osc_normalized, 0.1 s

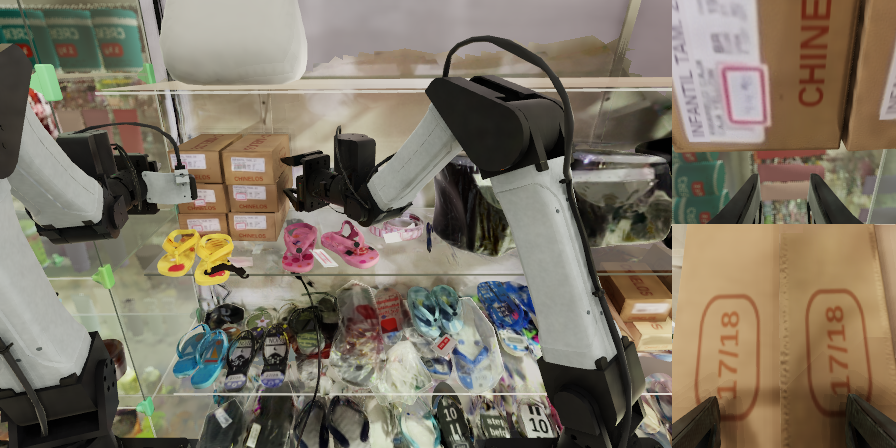R 468 98 126, 68 73 0, 0 0 -100, 63. L 410 339 149, 100 0 -3, -3 0 -100, 25. Camera -250 -3 336, 91 1 -41, 0 -100 -1

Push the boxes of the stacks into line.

[0.003, 0.015, 0.000, 0.000, 0.000, 0.000, -0.27, 0.016, -0.009, -0.001, 0.000, 0.000, 0.000, 0.51]
